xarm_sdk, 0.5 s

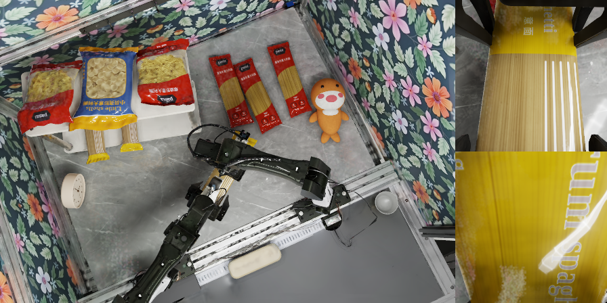R 240 -42 168, 0 0 -100, -81 -59 0, 72. L 184 37 165, 43 -56 -70, -80 -60 -1, 93. Camera 51 44 1524, 17 -7 -98, -41 -91 0
right.set_servo_cartesian([240.1, -41.5, 168.1, -179.8, -0.1, -53.9])
right.set_gripper_position(647)
left.set_servo_cartesian([184.0, 36.9, 165.5, -179.1, -45.3, -53.9])
left.set_gripper_position(838)

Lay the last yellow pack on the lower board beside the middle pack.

right.set_servo_cartesian([240.0, -41.6, 167.9, -179.8, -0.2, -53.9])
right.set_gripper_position(471)
left.set_servo_cartesian([197.3, 17.4, 178.0, -180.2, -50.6, -53.5])
left.set_gripper_position(802)
